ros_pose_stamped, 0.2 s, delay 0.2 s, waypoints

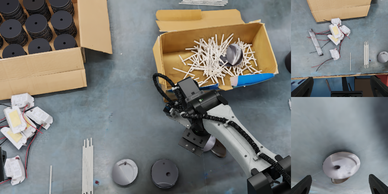R 360 -157 50, -1 -12 -99, 82 -56 6, 92. L 268 355 311, 44 -1 -90, 1 -100 2, 94. Camera 119 14 1071, 33 -1 -94, -4 -100 0
right_pose: {position: {x: 0.3597, y: -0.1567, z: 0.0502}, orientation: {x: 0.883, y: 0.465, z: -0.033, w: 0.053}}
right_gripper: {position: 0.0924}
left_pose: {position: {x: 0.2685, y: 0.3552, z: 0.3113}, orientation: {x: 0.974, y: 0.005, z: 0.228, w: 0.007}}
left_gripper: {position: 0.0940}

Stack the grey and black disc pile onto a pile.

right_pose: {position: {x: 0.3575, y: -0.1638, z: 0.0365}, orientation: {x: 0.882, y: 0.466, z: -0.055, w: 0.055}}
right_gripper: {position: 0.0926}
left_pose: {position: {x: 0.2683, y: 0.3552, z: 0.3115}, orientation: {x: 0.974, y: 0.005, z: 0.228, w: 0.007}}
